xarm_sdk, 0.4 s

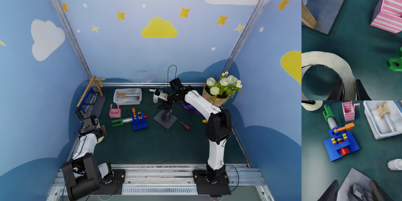R 401 -8 193, 13 69 -71, 98 -19 1, 47. L 262 395 67, 54 12 -83, 35 -93 10, 22. Camera -142 54 870, 65 0 -76, 0 -100 0
right.set_servo_cartesian([400.6, -7.9, 192.5, 179.5, -44.4, 79.6])
right.set_gripper_position(423)
left.set_servo_cartesian([262.4, 395.1, 66.5, 173.3, -33.1, 24.5])
left.set_gripper_position(200)

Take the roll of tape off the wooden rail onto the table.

right.set_servo_cartesian([400.5, -7.9, 192.4, 179.7, -44.3, 79.5])
right.set_gripper_position(422)
left.set_servo_cartesian([254.3, 387.7, 38.4, 171.2, -30.3, 23.8])
left.set_gripper_position(0)
